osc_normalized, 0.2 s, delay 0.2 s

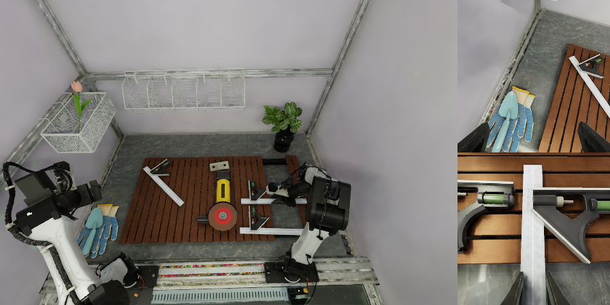R 276 -279 44, 1 66 -76, 100 -2 0, 25. L 217 426 270, 66 23 -72, 34 -94 0, 94. Camera -123 -64 883, 63 -2 -77, -3 -100 0

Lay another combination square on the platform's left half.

[0.003, -0.018, 0.123, -0.016, 0.033, 0.008, 0.70, 0.000, 0.000, 0.000, 0.000, 0.000, 0.000, -1.00]
